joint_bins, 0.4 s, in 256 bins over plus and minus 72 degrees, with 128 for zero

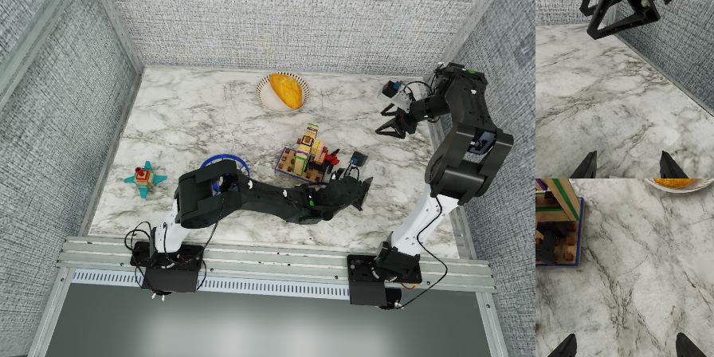R joints -16 111 97 -73 -42 -85, 395 -298 173, 22 62 -75, 94 -34 0, 70. L joints -76 120 76 22 -31 -25, 223 -230 144, 70 -64 -32, -61 -77 21, 45. Camera -173 11 865, 46 3 -89, 6 -100 0

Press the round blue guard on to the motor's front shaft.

128 128 128 128 128 128 191 143 110 133 104 143 109 125
